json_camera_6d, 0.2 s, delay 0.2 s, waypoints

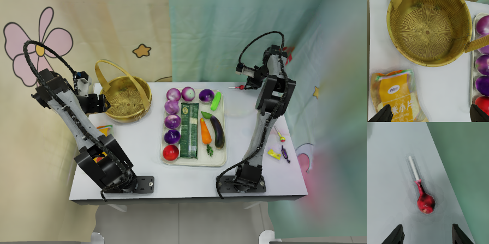R 335 -200 1091, -30 25 92, 37 -86 35, 54. L -322 -56 786, 17 2 98, 98 -12 -17, 85. Camera 902, 2 -49 -87
{"right": {"position": [0.335, -0.200, 1.091], "rotation": [-0.880, -0.447, -0.164, 0.371, -0.859, 0.353], "gripper": 0.054}, "left": {"position": [-0.322, -0.056, 0.786], "rotation": [-0.118, -0.992, 0.038, 0.978, -0.123, -0.171], "gripper": 0.085}}

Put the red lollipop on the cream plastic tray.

{"right": {"position": [0.335, -0.200, 1.091], "rotation": [-0.880, -0.445, -0.164, 0.370, -0.861, 0.348], "gripper": 0.053}, "left": {"position": [-0.318, -0.059, 0.780], "rotation": [-0.117, -0.993, 0.007, 0.974, -0.116, -0.195], "gripper": 0.084}}
